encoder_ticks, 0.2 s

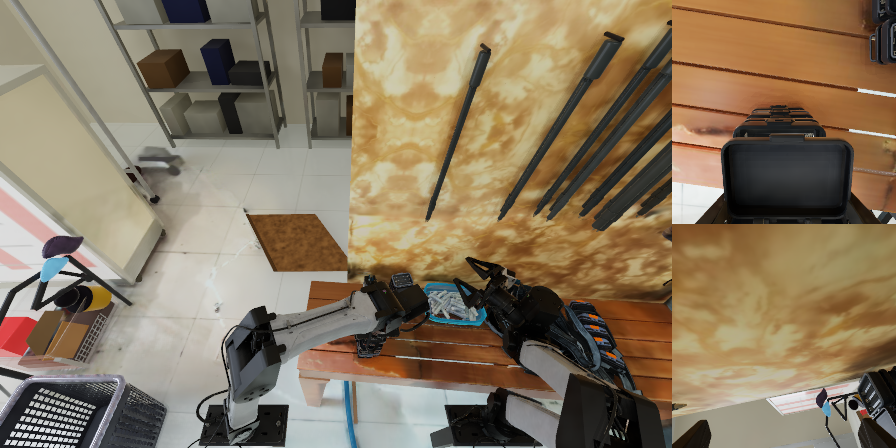R joints -19 67 17 45 -53 96, 325 -279 204, 83 56 -6, -15 12 -98, 87. L joints -65 109 93 -69 -15 -69, 201 -17 136, 29 2 -96, 7 -100 0, 61. Camera -79 67 854, 67 1 -74, 0 -100 -2
1833,2815,2240,2560,1450,3138,87,1304,3283,3106,1268,1872,1265,61

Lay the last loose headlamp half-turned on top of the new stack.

1833,2815,2240,2560,1450,3138,87,1310,3286,3085,1283,1878,1269,51
